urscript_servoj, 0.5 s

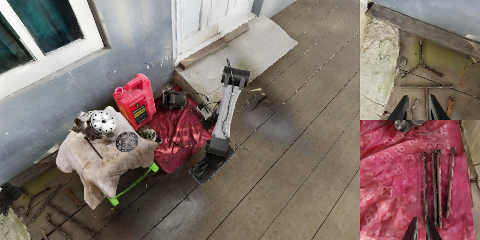R joints -57 144 35 42 -30 -49, 235 -501 34, 61 -2 -79, -4 -100 -1, 12. L joints 11 120 66 -7 -4 -8, 449 408 181, 45 17 -88, 34 -94 -1, 29. Camera -120 -17 1014, 39 -34 -85, -66 -75 -1
servoj([-1.0011, 2.5159, 0.6151, 0.7393, -0.5183, -0.8627]) # right
rq_move(222) # right
servoj([0.1945, 2.1019, 1.1590, -0.1218, -0.0736, -0.1422]) # left
rq_move(173) # left

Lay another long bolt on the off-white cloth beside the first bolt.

servoj([-1.0056, 2.5398, 0.6423, 0.7488, -0.5518, -0.8662]) # right
rq_move(225) # right
rq_move(172) # left
